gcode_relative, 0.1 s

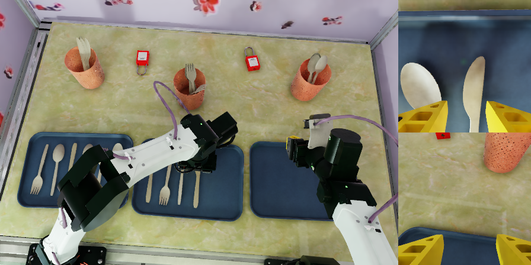R 337 -288 116, 72 12 -68, 16 -99 0, 46. L 270 -11 24, -2 2 -100, -3 -100 -2, 33. Camera 57 -23 879, 34 1 -94, 7 -100 1

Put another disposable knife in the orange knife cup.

T1 G91 G1 X0.0 Y0.0 Z0.0 A0.0 B0.0 C0.0 S47.3
T2 G91 G1 X-0.4 Y0.4 Z-1.7 A0.1 B0.2 C0.1 S32.1
